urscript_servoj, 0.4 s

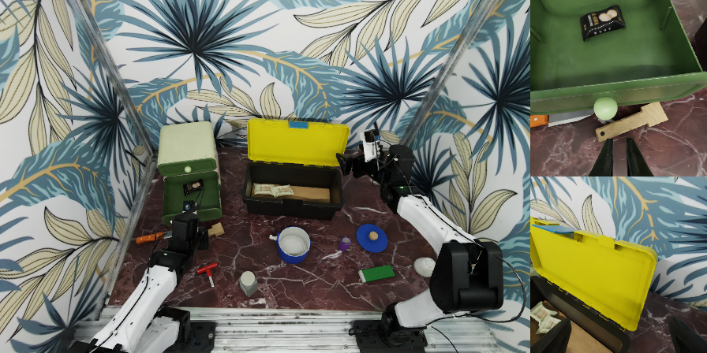R joints 1 89 63 11 -23 -6, 486 -229 277, 88 41 -25, 42 -91 0, 89. L joints -11 55 28 -18 -13 -9, 287 283 120, 71 7 -70, 6 -100 -3, 11. Camera -102 68 904, 61 -2 -79, -1 -100 1
servoj([0.0231, 1.5487, 1.1030, 0.1908, -0.4061, -0.1067]) # right
rq_move(0) # right
servoj([-0.1916, 0.9564, 0.4958, -0.3070, -0.2223, -0.1608]) # left
rq_move(224) # left

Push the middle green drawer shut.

servoj([-0.1227, 1.1850, 0.3912, 0.2833, -0.2592, -0.1329]) # left
rq_move(226) # left
